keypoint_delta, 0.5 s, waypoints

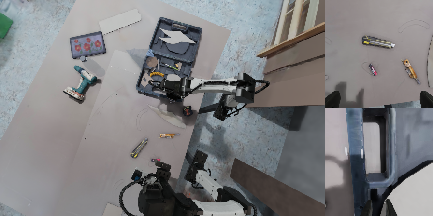R 49 859 180, -25 96 9, 30 -1 95, 17. L -47 622 -224, -42 88 21, 45 0 89, 94. Camera 938, 0 100 9, 100 0 0

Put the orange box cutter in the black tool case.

R511478298516502484501504478 L500500500
